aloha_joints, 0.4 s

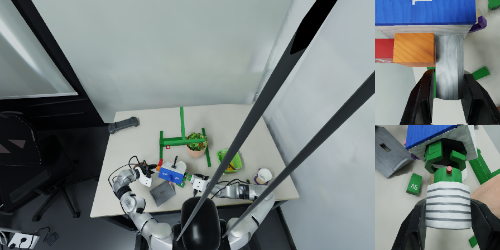R joints -80 -68 78 -41 67 31 -22, 274 -8 137, 58 63 -52, 80 -35 48, 41. L joints -65 55 -29 83 -4 -92 -62, 346 200 147, 47 -73 -49, -44 29 -85, 24. Camera -59 41 1023, 62 -3 -78, -6 -100 -1
[-1.137, 0.967, -0.501, 1.451, -0.067, -1.601, -1.078, 0.29, -1.394, -1.179, 1.359, -0.716, 1.169, 0.542, -0.376, 0.49]

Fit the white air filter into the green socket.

[-1.137, 0.967, -0.500, 1.445, -0.081, -1.601, -1.087, 0.00, -1.426, -1.157, 1.351, -0.682, 1.206, 0.564, -0.327, 0.00]
